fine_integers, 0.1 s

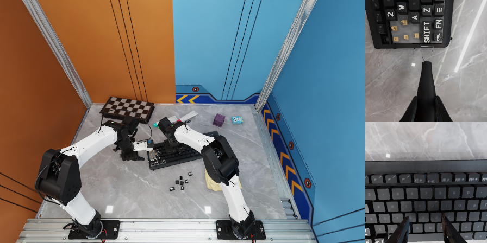R 371 -20 46, 23 3 -97, 24 -97 3, 44. L 298 174 96, 3 -12 -99, -97 -24 0, 23. Camera -124 -59 885, 64 0 -77, 0 -100 0
37131,-1988,4640,-30952,-3818,-3686,4433,29840,17368,9595,24080,-18896,1533,2330

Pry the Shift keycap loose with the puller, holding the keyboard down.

37368,-1894,3147,-30841,-4059,-3253,4518,30093,17333,9332,24206,-18900,1579,0
